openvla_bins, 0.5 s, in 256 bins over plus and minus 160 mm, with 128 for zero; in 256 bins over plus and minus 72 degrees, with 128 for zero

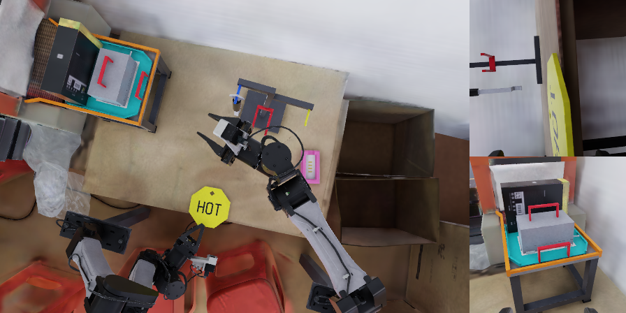R -60 -68 713, -85 -51 14, 52 -85 5, 45. L -105 220 983, 63 -77 15, -8 13 99, 58. Camera 1010, 0 -6 -100

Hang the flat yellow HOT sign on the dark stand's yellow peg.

128 128 128 128 128 128 121 130 119 130 129 127 126 162
